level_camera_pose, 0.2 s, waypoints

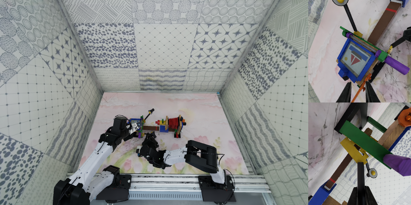R -38 816 360, -19 28 94, -60 -79 11, 10. L -153 755 379, 22 75 62, 46 48 -74, 22. Camera 906, 0 78 62, 100 0 0
R491704340481528594440421511010 L462689345522575562546548426022

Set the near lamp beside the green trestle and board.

R491704340482528594438423511000
